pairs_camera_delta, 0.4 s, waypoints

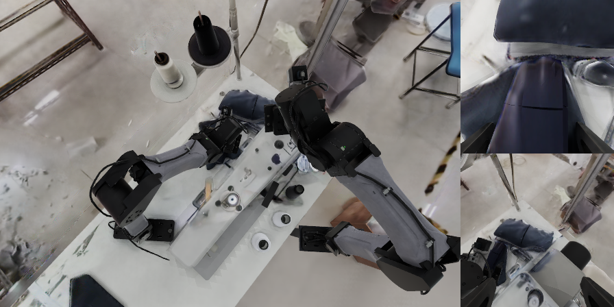R 144 -117 630, -4 -50 86, 100 -10 -1, 89. L -27 -65 913, 11 -28 96, 97 25 -4, 87. Camera 890, -2 -25 -97

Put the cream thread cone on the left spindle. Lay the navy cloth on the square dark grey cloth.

R: position x=+0 y=+0 z=+0 rotation rx=+0.0 ry=+0.0 rz=+0.1 grip=+1 | L: position x=+3 y=+8 z=+1 rotation rx=-1.6 ry=+1.0 rz=-0.6 grip=+1
